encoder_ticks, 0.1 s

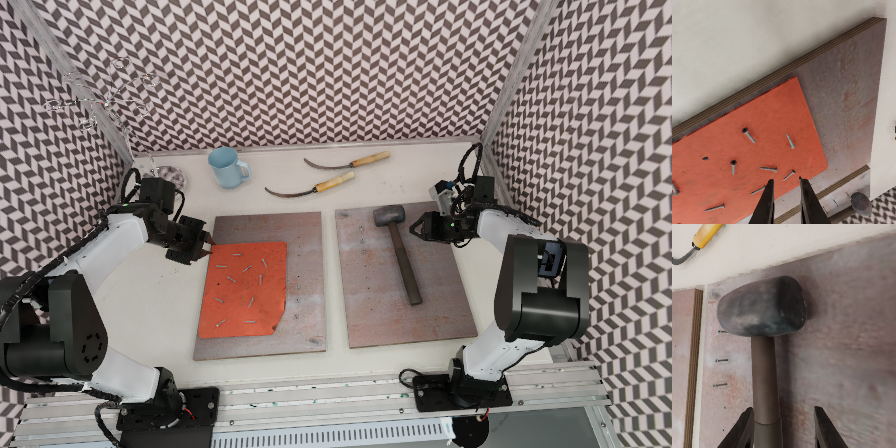R joints -11 95 54 -25 -37 -3, 365 -272 84, 42 52 -74, 13 -84 -52, 36. L joints -1 91 62 -43 17 -70, 338 250 98, 27 -30 -92, 87 -34 36, 17. Camera -97 -43 847, 54 -2 -84, -5 -100 -1
1924,3127,2667,1758,1631,2018,36,2033,3086,2755,1554,2246,1246,17

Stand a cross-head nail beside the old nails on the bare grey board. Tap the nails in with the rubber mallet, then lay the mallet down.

1911,3172,2712,1680,1572,2006,36,2026,3187,2846,1406,2291,1084,16
